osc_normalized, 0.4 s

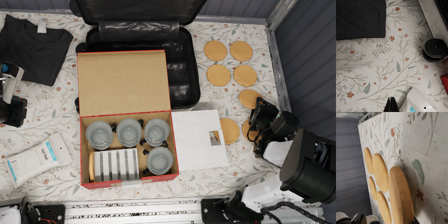R 351 -436 45, 89 -8 -45, -45 5 -89, 45. L 292 306 182, 54 -15 -83, -26 -97 1, 0. Camera 1 7 886, 35 -13 -93, -4 -99 12

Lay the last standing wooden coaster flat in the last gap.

[-0.212, 0.027, 0.128, 0.002, 0.002, -0.002, 0.03, 0.000, 0.000, 0.000, 0.000, 0.000, 0.000, 1.00]
